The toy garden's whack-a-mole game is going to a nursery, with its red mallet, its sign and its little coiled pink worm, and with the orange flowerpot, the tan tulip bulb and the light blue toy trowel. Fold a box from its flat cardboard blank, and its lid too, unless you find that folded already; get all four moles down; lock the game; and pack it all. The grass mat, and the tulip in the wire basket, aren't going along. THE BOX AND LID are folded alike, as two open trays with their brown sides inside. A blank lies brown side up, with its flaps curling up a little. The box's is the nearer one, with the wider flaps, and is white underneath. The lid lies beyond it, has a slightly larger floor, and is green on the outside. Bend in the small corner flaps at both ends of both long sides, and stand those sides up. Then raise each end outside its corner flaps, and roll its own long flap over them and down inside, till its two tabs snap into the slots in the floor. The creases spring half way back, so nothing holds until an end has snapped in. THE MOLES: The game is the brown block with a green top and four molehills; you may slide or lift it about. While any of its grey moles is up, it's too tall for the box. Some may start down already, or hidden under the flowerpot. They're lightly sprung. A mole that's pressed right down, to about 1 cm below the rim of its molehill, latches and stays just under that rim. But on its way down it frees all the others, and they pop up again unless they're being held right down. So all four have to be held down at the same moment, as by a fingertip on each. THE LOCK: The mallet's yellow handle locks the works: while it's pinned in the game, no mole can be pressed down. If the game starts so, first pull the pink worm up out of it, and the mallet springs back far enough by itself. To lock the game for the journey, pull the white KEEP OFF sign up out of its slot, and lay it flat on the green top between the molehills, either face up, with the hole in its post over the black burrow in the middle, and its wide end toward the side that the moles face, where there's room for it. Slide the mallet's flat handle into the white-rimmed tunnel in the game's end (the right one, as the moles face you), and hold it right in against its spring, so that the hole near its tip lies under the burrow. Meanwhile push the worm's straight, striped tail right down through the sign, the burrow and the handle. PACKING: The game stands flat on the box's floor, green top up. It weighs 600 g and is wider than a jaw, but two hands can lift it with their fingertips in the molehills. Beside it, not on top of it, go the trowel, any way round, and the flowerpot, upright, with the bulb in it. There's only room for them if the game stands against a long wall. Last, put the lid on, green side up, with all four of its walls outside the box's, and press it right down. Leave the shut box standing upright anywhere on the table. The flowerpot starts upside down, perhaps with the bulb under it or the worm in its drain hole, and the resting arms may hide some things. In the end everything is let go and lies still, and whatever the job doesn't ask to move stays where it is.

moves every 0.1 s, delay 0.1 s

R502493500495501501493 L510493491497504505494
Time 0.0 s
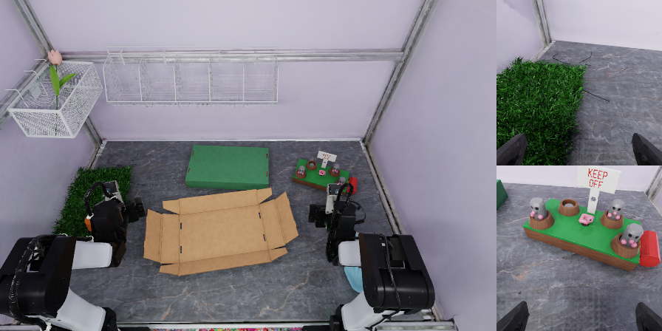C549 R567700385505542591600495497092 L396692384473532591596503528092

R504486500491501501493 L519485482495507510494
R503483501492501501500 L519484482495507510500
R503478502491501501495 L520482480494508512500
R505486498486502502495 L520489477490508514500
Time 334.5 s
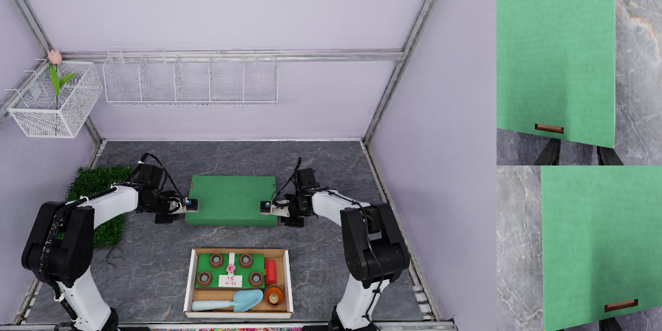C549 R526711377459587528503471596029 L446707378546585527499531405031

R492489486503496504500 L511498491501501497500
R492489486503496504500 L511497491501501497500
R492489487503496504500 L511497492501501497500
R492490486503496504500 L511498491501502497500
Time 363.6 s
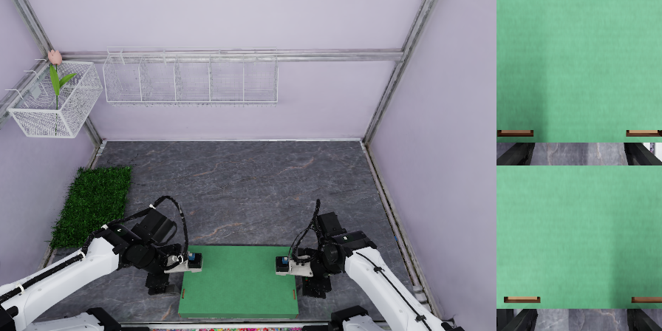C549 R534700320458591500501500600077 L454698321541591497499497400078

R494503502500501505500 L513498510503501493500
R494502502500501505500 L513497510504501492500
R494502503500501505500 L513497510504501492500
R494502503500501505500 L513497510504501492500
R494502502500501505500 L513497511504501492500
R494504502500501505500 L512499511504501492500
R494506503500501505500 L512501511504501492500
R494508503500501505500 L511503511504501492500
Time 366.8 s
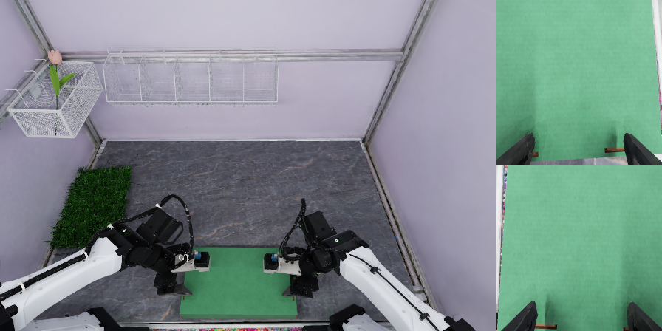C549 R523697319449586498500502600077 L462696320550586495496496400078

R510520504501502493500 L496517509503498504500
R511517504501503493500 L496514509503498503500
R512514503501503493500 L495512508503498503500
R512514502501503493500 L494512507503498504500
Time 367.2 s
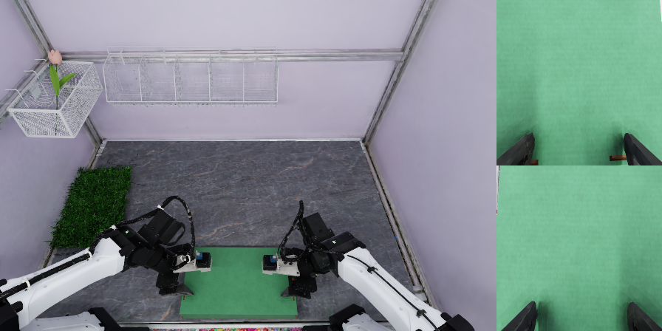C549 R523698319449586498500502600077 L463697320551586495496497400078

R512514502501502493500 L493512506502498504500
R513514502501502493500 L493512506502498505500
R513514501500502493500 L493512505502498505500
R513514501500502493500 L493512506502498505500
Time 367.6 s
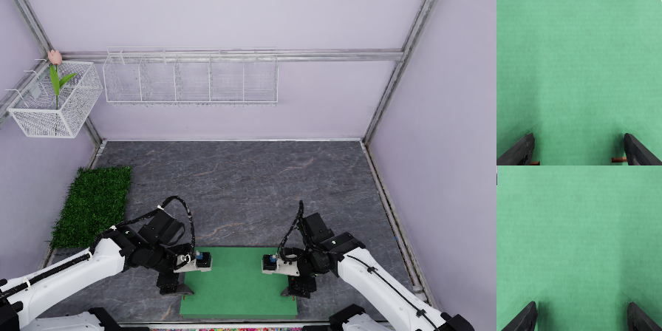C549 R523698319449586499500502600077 L463697321551586496496497400078

R513514501500502493500 L492512506502498505500
R513514501500502493500 L492512506502498505500
R513513501500502493500 L492512506502498505500
R513514501500502493500 L492512506502498505500
R512513500500502493500 L492512506502498505500
R512513500500502493500 L492511505501498505500
R512513500500502493500 L493511503501498505500
R512513500500502493500 L493510501500498504500
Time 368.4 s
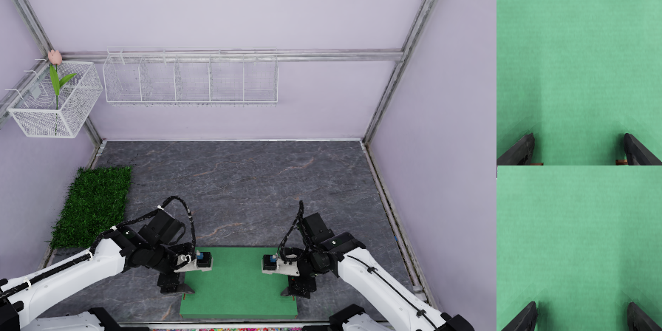C549 R523698319449586499500501600077 L463697322551586497496500400078

R512513500500502493500 L493510500499498504500
R512513500500502493500 L492510499498498505500
R512513500500502493500 L492509498498498505500
R512513500500502493500 L492509498498498505500
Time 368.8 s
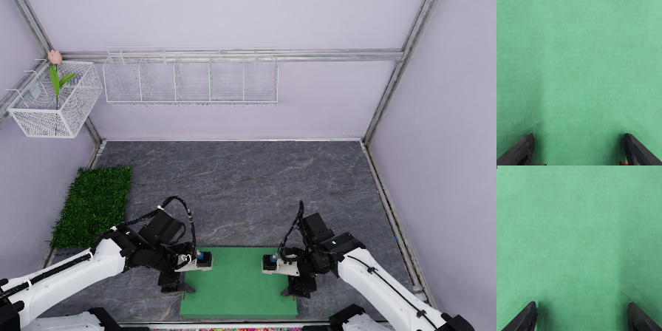C549 R523698320449586499500501600077 L464697322551586498496500400078

R513513500500502493500 L492510498498498505500
R517500500500502493500 L488496498498498505500
R521487499499501493500 L483483498498498505500
R524474499499502493500 L479471498498499505500
R522463499500500495500 L479459499
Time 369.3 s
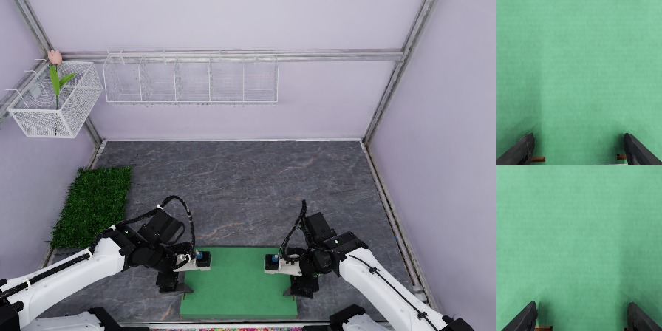C549 R526696320451587500502502600077 L460696322547588497498498400078

R523469504499505494500 L474462505500494503500
R526480507496511491500 L467471508499488505500
R529489511494516489500 L459481510496482508500
R529492515493518488500 L458484511496481509500
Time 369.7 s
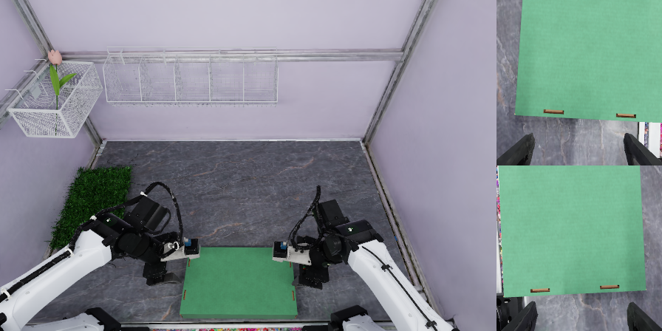C549 R532687324455589504511501599077 L451688326543590502510497401078

R530491518494520487506 L458482514497480509506
R530490519495521487506 L458482514497479509506
R530490519495522487506 L458483514497479510505
R530490519495522487500 L459484514496478510500
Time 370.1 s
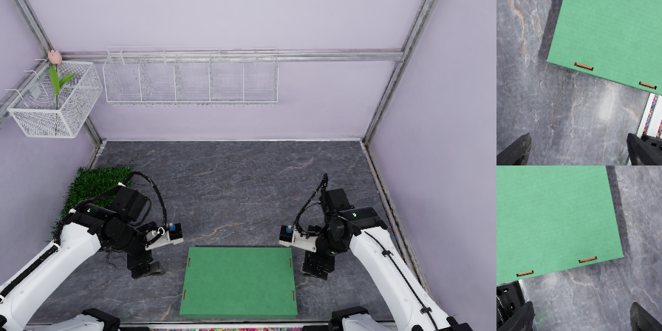C549 R539684330465594507530504595083 L438684331534594508532497405084

R529491518495521488500 L461486513496480509500
R527491516496519489500 L465487511496481508500
R524492512496517490500 L471488509497484507500
R518494507497512492500 L482489505498490505500
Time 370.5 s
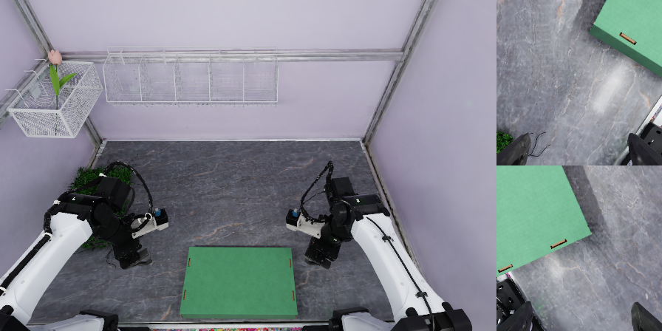C549 R545682336475596509548504588084 L427682336523597510551497414085

R516495506498510493500 L485489504499491504500
R515495505498509494500 L486489504499492503500
R515495506498509494500 L485489505500491503500
R514494506498508495500 L487490505500492502500
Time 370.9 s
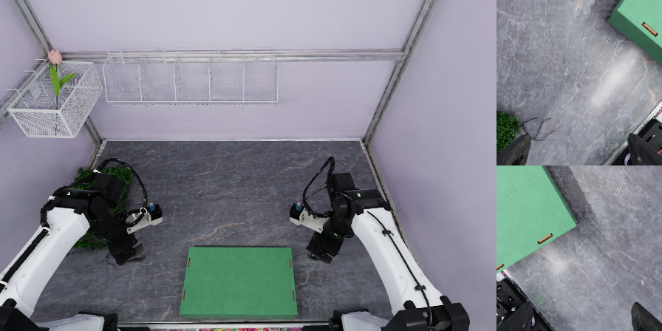C549 R548681338480598509555503584084 L423681338518598510557497418085

R513495505498507495500 L489490504500493502500
R513495505499506495500 L489490504500494502500
R512495505499506495500 L490489505500494502500
R512495505499506495500 L490490505500494502500
